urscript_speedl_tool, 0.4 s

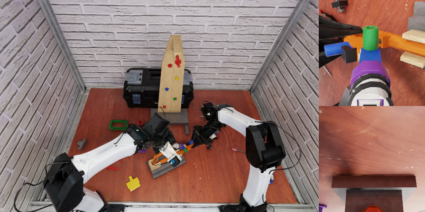R 177 813 407, -54 80 -27, 44 0 -90, 16. L 67 721 372, 58 76 29, -68 65 -35, 20. Camera 887, 1 78 63, 100 -1 0

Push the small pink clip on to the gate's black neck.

speedl(in_tool([0.000, 0.000, 0.000, 0.00, 0.00, 0.00]), a=5) # right
rq_move(255) # right
speedl(in_tool([0.001, -0.001, 0.007, 0.00, 0.00, 0.00]), a=5) # left
rq_move(218) # left
